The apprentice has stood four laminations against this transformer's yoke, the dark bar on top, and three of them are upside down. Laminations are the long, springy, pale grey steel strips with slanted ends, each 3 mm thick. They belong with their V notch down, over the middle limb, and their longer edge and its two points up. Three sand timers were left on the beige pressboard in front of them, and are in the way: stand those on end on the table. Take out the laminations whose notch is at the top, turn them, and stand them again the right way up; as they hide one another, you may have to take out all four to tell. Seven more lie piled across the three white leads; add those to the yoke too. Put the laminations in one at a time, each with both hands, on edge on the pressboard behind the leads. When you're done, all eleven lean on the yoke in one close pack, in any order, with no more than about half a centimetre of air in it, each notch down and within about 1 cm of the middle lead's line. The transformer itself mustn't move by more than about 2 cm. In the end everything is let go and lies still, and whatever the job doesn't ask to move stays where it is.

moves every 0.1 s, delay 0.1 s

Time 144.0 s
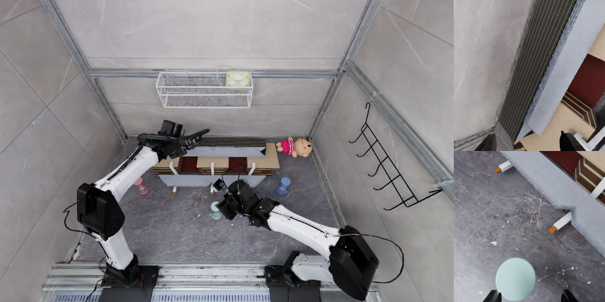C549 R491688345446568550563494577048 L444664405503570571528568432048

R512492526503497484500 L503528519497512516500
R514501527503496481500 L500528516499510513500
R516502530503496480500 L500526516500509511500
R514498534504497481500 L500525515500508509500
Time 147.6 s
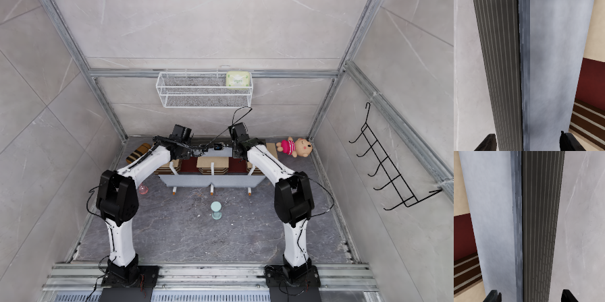C549 R514680414498568574497426568048 L447680414500573568497568427047

R501518502497501498500
R501518502497501498500
R501516501497501498500
R501510501
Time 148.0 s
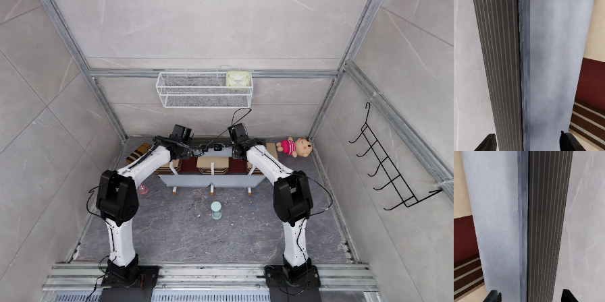C549 R514684415499569572496428569048 L447680414500573568497568427047

R501503500
hold
hold
hold
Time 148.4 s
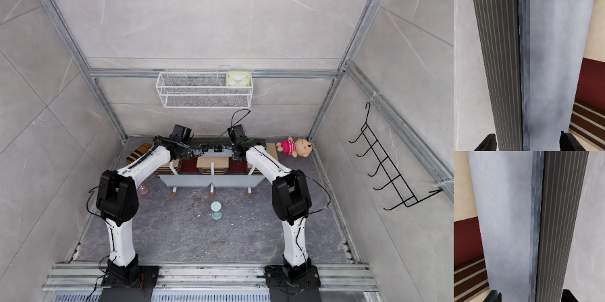C549 R514685415500570572495428570048 L447680414500573568497568427047

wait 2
R500503501501500501500 L499504501
R500507502 L499508502501500499500
R500510503 L499511502
R501512504 L498515503
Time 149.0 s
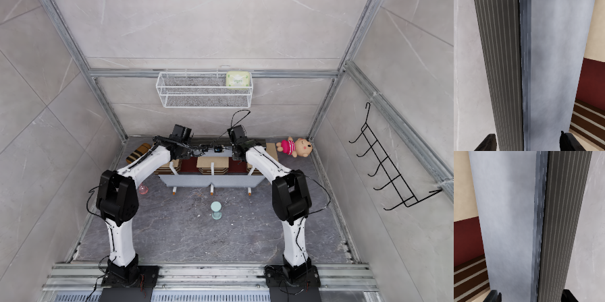C549 R514686415501570572495429570048 L447680414500573568497568427047

R501511505 L497517503
R501513505 L497517503
R500512505 L497517503
R500512504 L497520502
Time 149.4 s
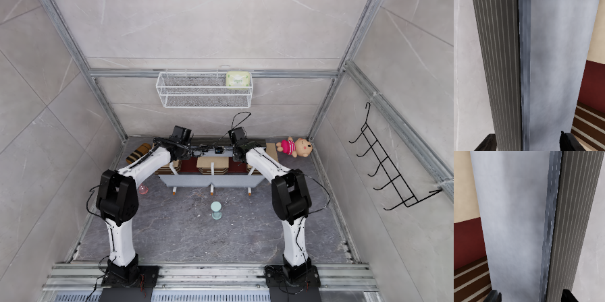C549 R515689415501569572496428569048 L447682415500572570498570428047

R500511504 L497522503
R501511504499499501500 L496523503497500501500
R500509504 L497522502497500501500
R499507503 L497519501497500501500
